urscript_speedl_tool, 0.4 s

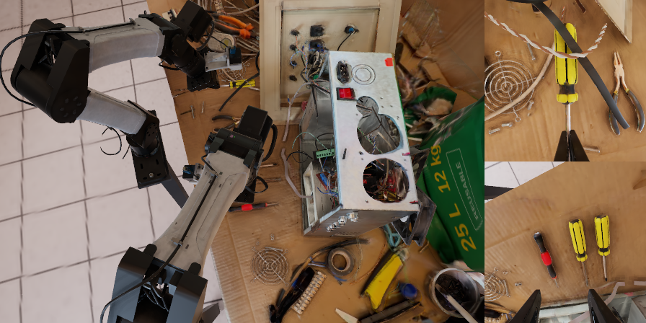R -2 712 210, 3 100 7, 12 -7 99, 48. L -71 751 502, 43 90 7, 11 2 -99, 4. Camera 817, 0 94 35, 100 0 0

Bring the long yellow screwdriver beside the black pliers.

speedl(in_tool([0.000, 0.000, 0.000, 0.00, 0.00, 0.00]), a=5) # right
rq_move(125) # right
speedl(in_tool([-0.013, 0.132, -0.007, -0.18, 0.00, 0.38]), a=5) # left
rq_move(255) # left
